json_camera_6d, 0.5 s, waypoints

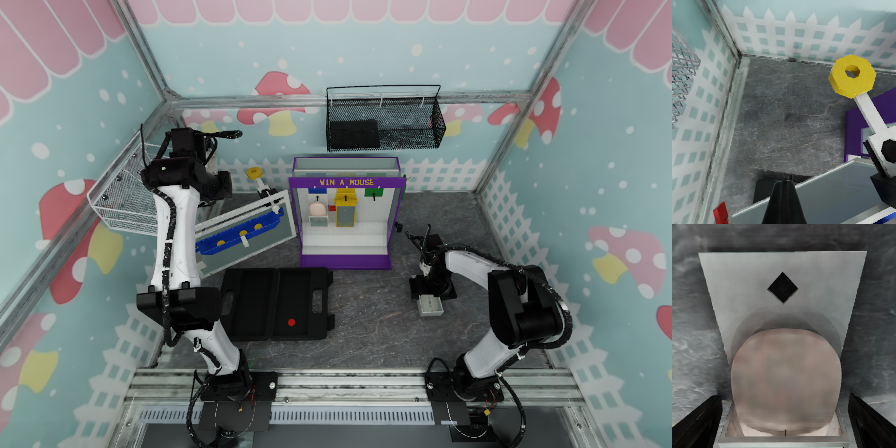R 299 240 910, 0 66 75, 100 -1 1, 88. L -316 -92 761, -8 1 100, 99 -10 8, 0. Camera 881, -1 -62 -78
{"right": {"position": [0.299, 0.240, 0.910], "rotation": [-0.016, -0.750, 0.661, 1.000, -0.014, 0.007], "gripper": 0.088}, "left": {"position": [-0.316, -0.092, 0.761], "rotation": [-0.097, -0.995, -0.001, 0.992, -0.096, 0.080], "gripper": 0.000}}

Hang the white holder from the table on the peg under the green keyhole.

{"right": {"position": [0.300, 0.243, 0.902], "rotation": [0.005, -0.748, 0.663, 1.000, 0.001, -0.005], "gripper": 0.088}, "left": {"position": [-0.316, -0.093, 0.761], "rotation": [-0.091, -0.996, 0.003, 0.993, -0.090, 0.070], "gripper": 0.000}}
